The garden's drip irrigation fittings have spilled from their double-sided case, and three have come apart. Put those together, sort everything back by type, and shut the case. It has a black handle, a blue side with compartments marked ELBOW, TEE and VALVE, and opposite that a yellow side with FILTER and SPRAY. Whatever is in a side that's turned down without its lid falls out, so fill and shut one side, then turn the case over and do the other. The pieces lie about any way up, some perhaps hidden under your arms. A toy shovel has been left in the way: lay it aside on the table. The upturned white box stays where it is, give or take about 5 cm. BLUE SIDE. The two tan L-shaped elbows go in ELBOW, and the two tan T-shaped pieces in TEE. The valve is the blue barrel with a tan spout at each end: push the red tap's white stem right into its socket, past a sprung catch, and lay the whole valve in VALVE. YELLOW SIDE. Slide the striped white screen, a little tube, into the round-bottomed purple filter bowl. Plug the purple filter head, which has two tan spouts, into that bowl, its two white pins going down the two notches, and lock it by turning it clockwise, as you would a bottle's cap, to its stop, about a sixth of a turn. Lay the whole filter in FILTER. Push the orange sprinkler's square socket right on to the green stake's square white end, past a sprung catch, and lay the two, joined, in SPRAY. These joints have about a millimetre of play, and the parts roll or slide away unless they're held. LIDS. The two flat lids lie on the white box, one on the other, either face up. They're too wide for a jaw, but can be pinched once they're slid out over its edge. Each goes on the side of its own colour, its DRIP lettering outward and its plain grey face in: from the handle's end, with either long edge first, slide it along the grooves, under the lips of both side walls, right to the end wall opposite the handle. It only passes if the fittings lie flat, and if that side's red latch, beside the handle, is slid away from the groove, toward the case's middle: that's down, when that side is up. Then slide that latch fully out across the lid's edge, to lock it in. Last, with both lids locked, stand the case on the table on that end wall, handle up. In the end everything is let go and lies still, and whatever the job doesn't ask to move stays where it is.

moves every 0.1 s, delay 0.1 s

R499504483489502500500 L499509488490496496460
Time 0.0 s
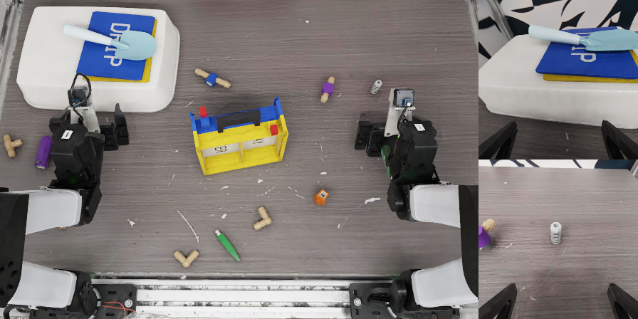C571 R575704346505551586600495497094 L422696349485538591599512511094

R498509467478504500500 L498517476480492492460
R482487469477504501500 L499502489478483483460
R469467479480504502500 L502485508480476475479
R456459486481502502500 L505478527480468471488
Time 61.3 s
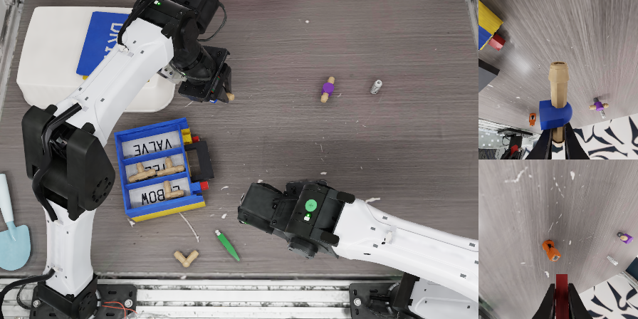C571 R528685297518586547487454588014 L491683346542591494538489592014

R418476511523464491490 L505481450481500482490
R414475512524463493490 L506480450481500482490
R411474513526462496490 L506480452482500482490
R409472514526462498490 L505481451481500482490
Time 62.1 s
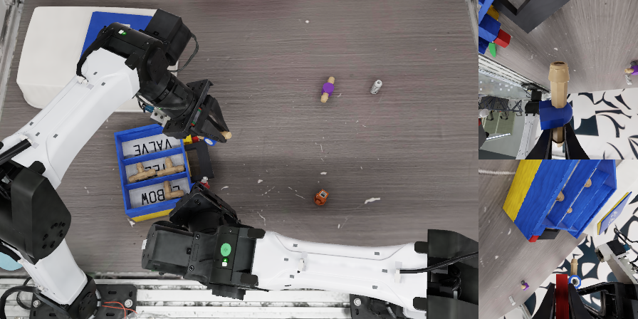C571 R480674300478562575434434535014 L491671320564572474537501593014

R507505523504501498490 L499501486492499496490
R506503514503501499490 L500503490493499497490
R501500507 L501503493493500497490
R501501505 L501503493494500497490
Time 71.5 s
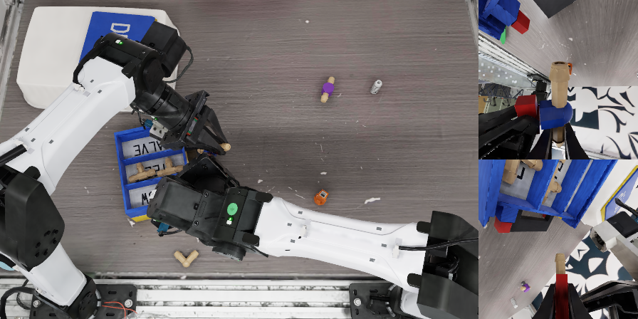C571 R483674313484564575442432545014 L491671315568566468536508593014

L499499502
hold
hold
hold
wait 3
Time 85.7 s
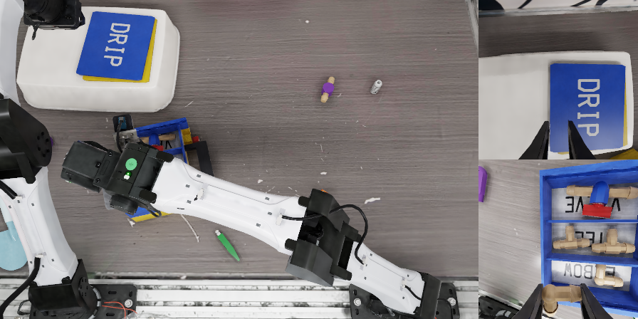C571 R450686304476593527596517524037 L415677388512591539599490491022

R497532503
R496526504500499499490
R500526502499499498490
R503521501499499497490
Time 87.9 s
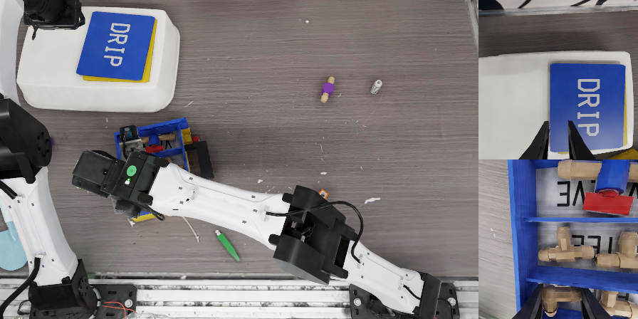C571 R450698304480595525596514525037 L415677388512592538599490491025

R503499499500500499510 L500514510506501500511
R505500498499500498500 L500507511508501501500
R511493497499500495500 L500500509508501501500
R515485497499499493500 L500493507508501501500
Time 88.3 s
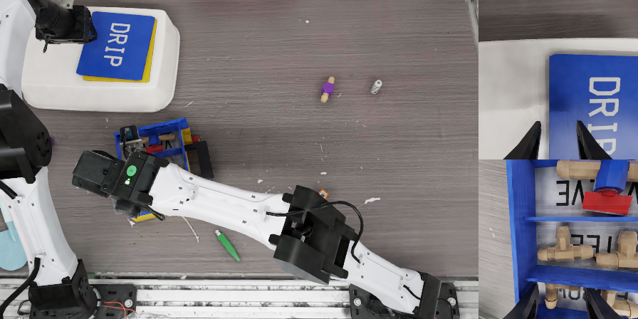C571 R451698304481595525596513525048 L415690387513593534599489492040

R506465508507493495500 L500486508509501501500
R497451518514486496500 L500484507509501501500
R483445549534476498500 L500487507508501501500
R476446575550469498500 L500490506507501500500
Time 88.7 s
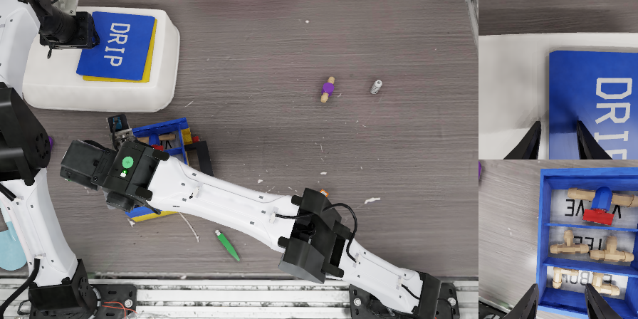C571 R449685307477592530593512533048 L415693387513593535599490492040

R487463585555467492500 L500494506506501500500
R494461587557466492500 L500497505505501500500
R497449580556465496500 L501500504504501500500
R494436573556463501500 L501503502
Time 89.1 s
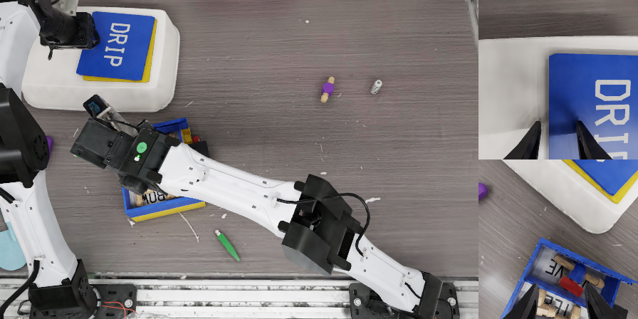C571 R449687328473579556575481563048 L415693387513592538599490491040

R491431567558461504500 L500504501502500500500
R491434562559459504500 L500506500500500500500
R495440557563456502500 L500506500
R499442552568454501500 L500506500
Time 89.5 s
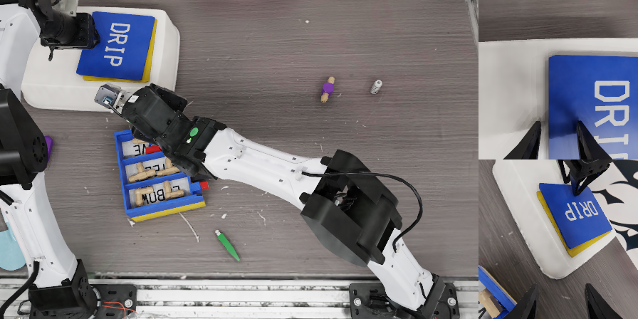C571 R453683349453553571546446571048 L415693388513591539599490491040

R506450546569453500500 L500506499
R510462539569452498500 L500506499
R516491533563453494500 L500506499
R522515526557455491500 L500506500
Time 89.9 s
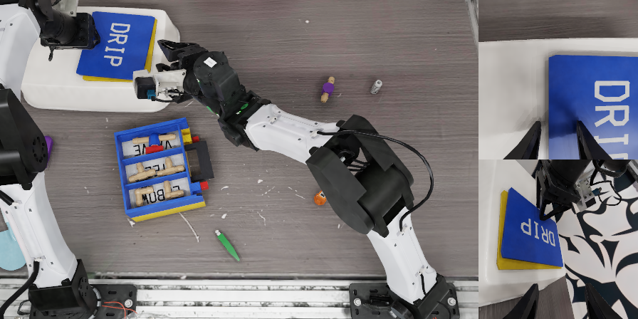C571 R461677371426517565518412544048 L415693388513591539599490491040

R522522524548462492500 L500506499
R519516523542468495500 L500505499
R509508517529479499500 L500506499
R502507513518489501500 L500505499
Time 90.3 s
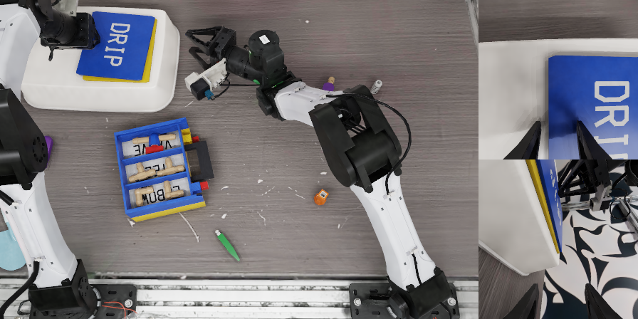C571 R472690386411505545499401510048 L416693388513591540599490491040

R495503502510493501500 L500505499
R492498495506495502500 L500505499
R494495493504496502500 L500505499
R495493493504497502500 L500505499
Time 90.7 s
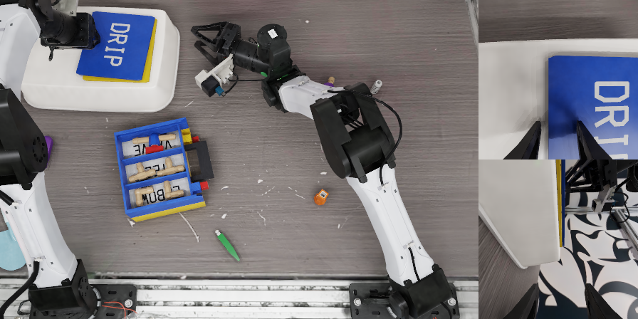C571 R473693390408502540498400501048 L416693388513591540599490491040

R495494494504497502500 L499505499
R495494494503498502500 L500505499
R496495495503498502500 L500505499
R496497496 L500505499
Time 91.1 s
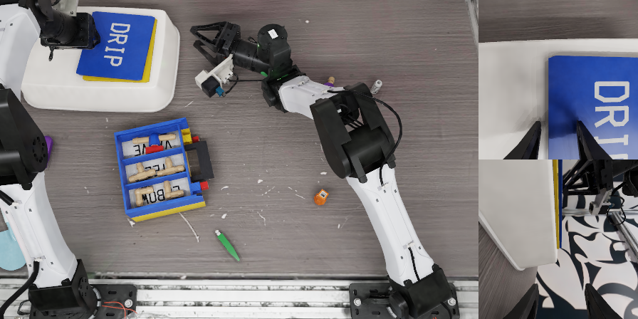C571 R473692389408500539499400499048 L416693388513591540599490491040

R497499497 L499505499
R499502499 L500505499
R500503500 L500505499
R501503501 L500505499
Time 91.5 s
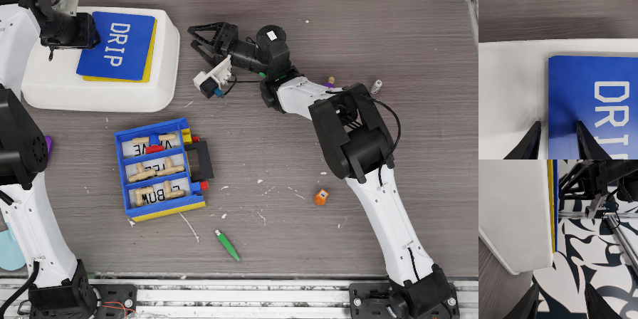C571 R472691388407498537500400497048 L416693388513591540599490491040

R501502501 L499505499
L499505499
L500505499
L500505499
L502502499
L505499500499498501500
L516498500
L526498499500497501500
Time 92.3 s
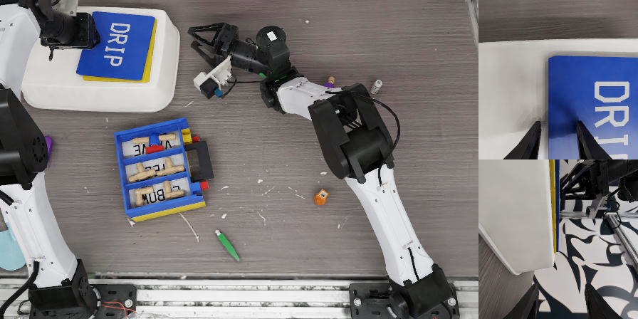C571 R472691388407499537500400497048 L416693388513591540599490491040

L535498498
L539499495
L538498493498501499500
L537498491498502498500
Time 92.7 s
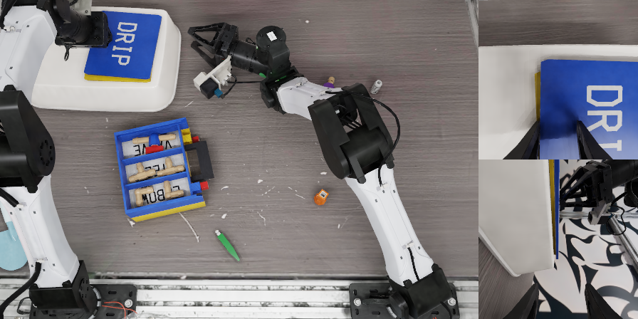C571 R472691388407499537500400497048 L423692389510590542599492493040

L529499490497502498500
L520499489497502498500
L514498488496502498500
L511497487495502498500
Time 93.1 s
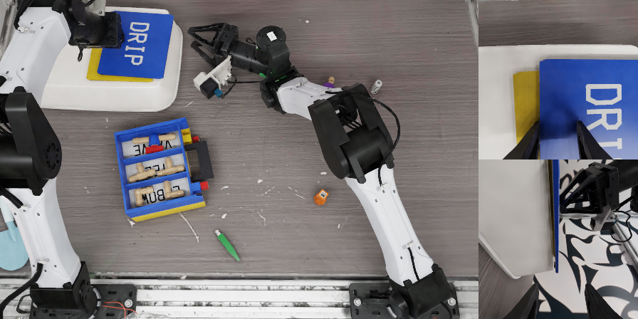C571 R472691388407499537500400497048 L429692389510590542599492492041

L510492485493502498500
L508487483492503498500
L505476488495502498500
L501466500501501499500
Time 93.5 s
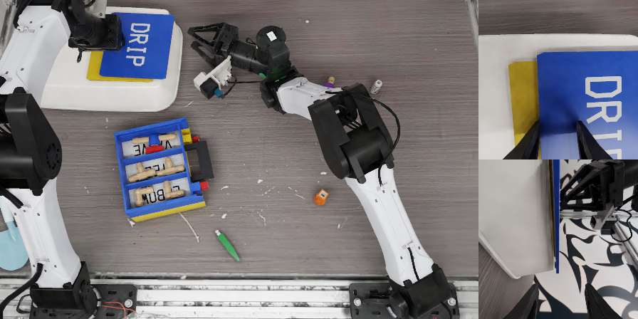C571 R472692388407499537500400498048 L429692385511592537599491492041

L501469506504501499500
L501478505504501499500
L502488501
L502491501
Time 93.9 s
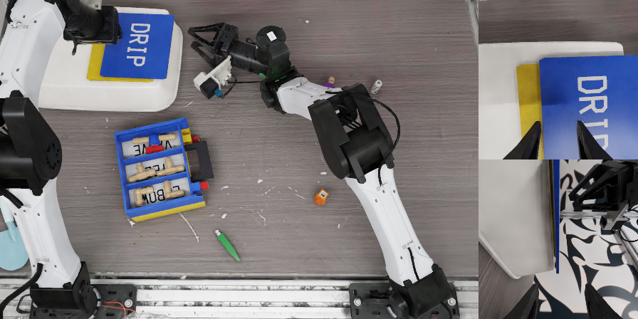C571 R472692388407499537500400498048 L429686386511592538599491492041

L502490502
L502490502
L502490503
L501490503
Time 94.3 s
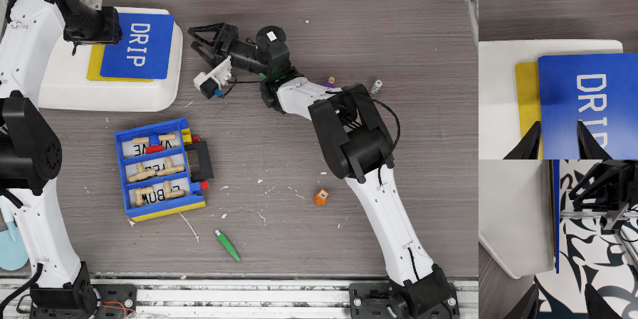C571 R472692388407499537500400498048 L430686385512592537599491492041

L500492503
L500495501
L500497500
L500497500
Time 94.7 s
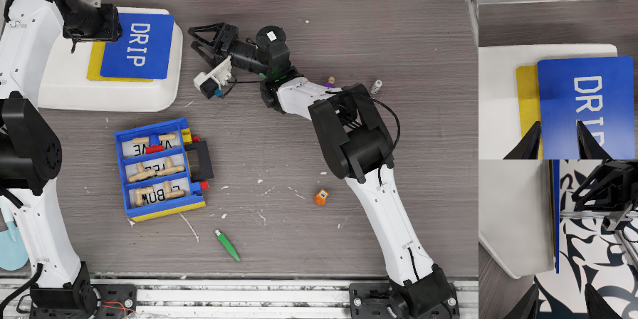C571 R472692388407499537500400498048 L430685386513591539599490491041

L500497500
L500497500
L500497500
L499497500
L500497500
L500498500
L500498500
L499498500
L500498500
L500498500
L500498500
L500498500
L500498500
R500501500499500499477 L493491486496501501508
R500503499498500499477 L487484471491502503508
R495506502497499498487 L473484453488503504500
R490508504496497497500 L461488441488503506500
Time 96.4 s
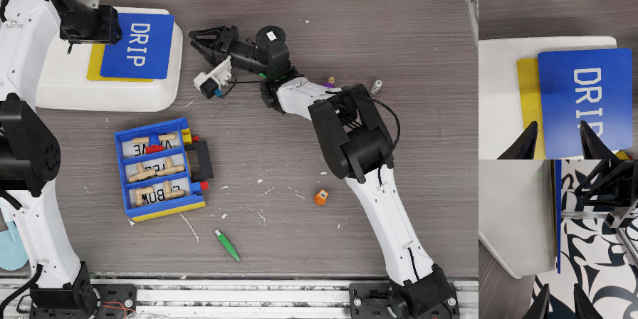C571 R472692388407500537500400499026 L429682382512593535599491490048

R483509509496496498500 L452501430486502506500
R478514511495495497500 L451514426484502507500
R476516509496495497500 L453523427483502507500
R475516507496496497500 L454526427483503507500
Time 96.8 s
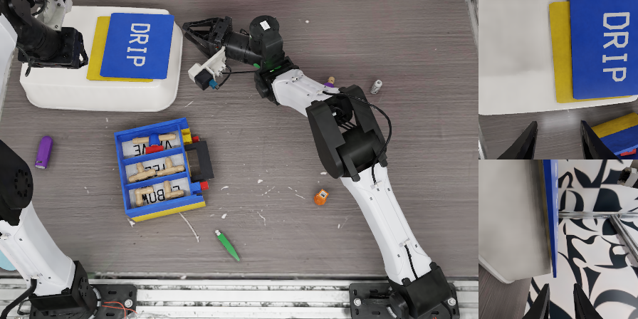C571 R468691393407500536500400498025 L414678362508596526599495491048

R478512503497497498500 L454526429484502506500
R480508501 L453525430484502506500
R485506499499499499500 L459528439486501506500
R489504500 L465531446487500505500
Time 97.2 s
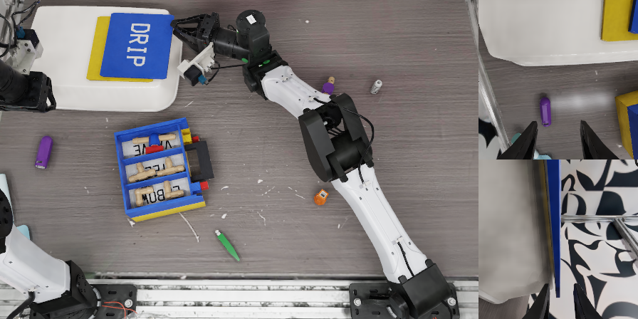C571 R461692395405500533499400499025 L399684341502599513600499493048

R493505499500500500500 L479532461489500502500
R496505499 L489530473491499500500
R498506499 L496521486494499500500
R498505499 L499514492495500500500
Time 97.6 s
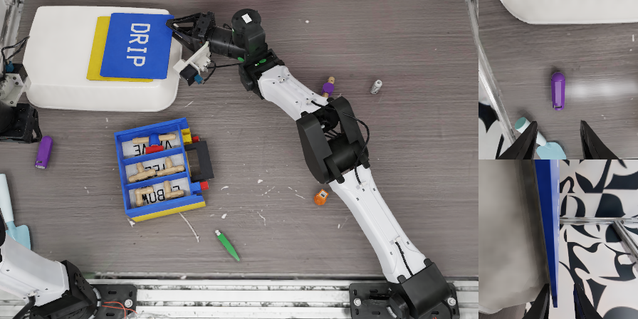C571 R459691395405500532500400498025 L392692329500600503600500494048

R498505499 L498509495496500500500
R498505499 L499508494496500500500
R498505499 L499508494496500500500
R499505499 L499508494496500499500
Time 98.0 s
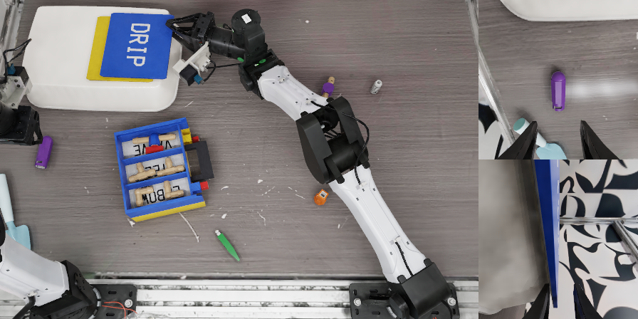C571 R459691395405500532500400498025 L392693329500600503600500494048

R499504500 L500508494496500499500
R500503500 L500508494496500499500
R501502501 L501508495497500499500
L501506496
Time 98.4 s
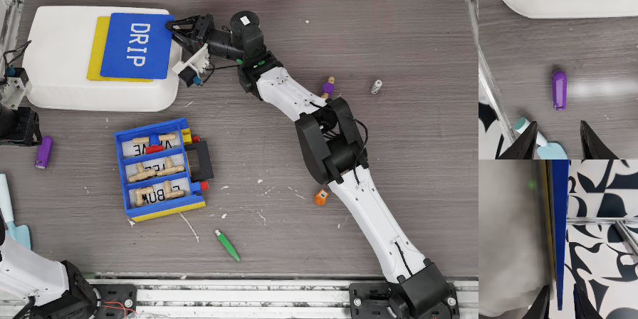C571 R459693395405500532499400499025 L391693328499600502600501494048

L500504498
hold
hold
hold
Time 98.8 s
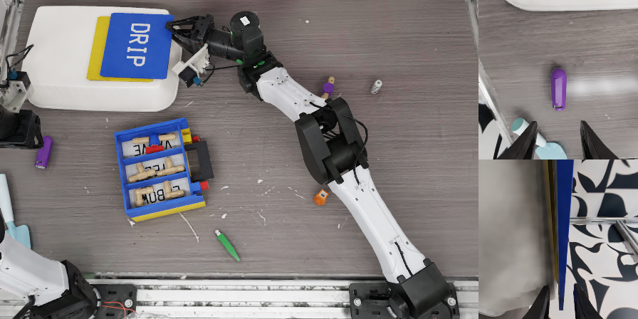C571 R459693395405500532499400499025 L391695327500600500600500494048

hold
hold
R500499500500499500475
R500499500500499500475
R500498500501499500491
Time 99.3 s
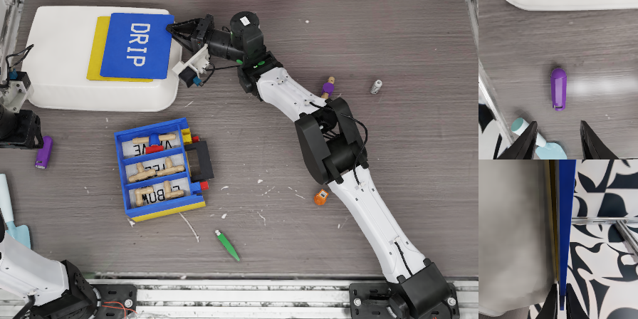C571 R459693395405500532499400499007 L391695327500600500600500494048

hold
hold
hold
hold
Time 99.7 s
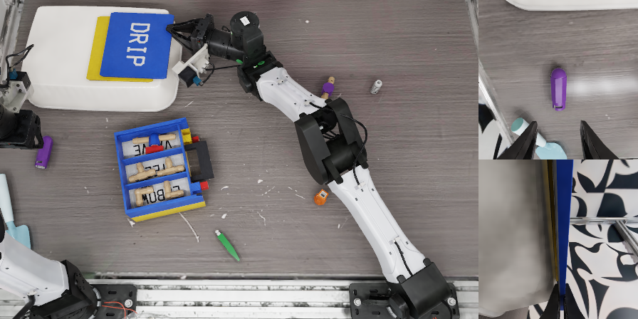C571 R459693395405500532500400499005 L391695327500600500600500494048

hold
hold
hold
hold
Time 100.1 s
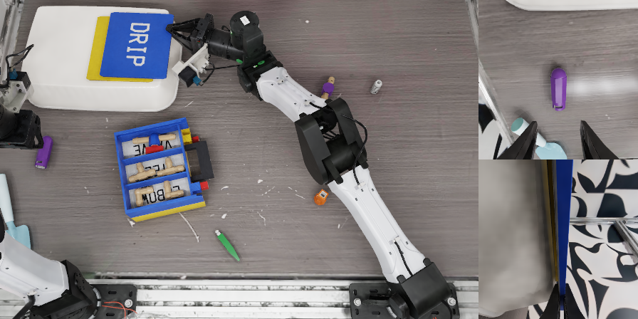C571 R459693395405500532499400499005 L391695327500600500600500494048

hold
R504482493502498501496
R508464486505495502496
R526454469506491502496
R540443454510488503496
R555443447510488503496
